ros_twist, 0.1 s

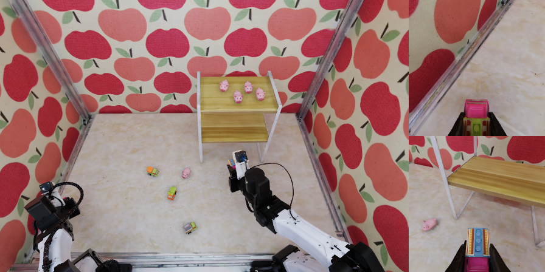R 322 -156 170, 88 30 -37, 33 -94 2, 27. L 226 474 87, 68 40 -62, 50 -87 -1, 28. Camera -110 -40 890, 63 -1 -78, -2 -100 0

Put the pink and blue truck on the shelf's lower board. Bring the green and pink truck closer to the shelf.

right_twist: {linear: {x: 0.032, y: -0.109, z: 0.074}, angular: {x: 0.03, y: -0.03, z: -0.48}}
right_gripper: {position: 0.023}
left_twist: {linear: {x: -0.024, y: -0.068, z: 0.001}, angular: {x: -0.01, y: 0.00, z: -0.46}}
left_gripper: {position: 0.023}
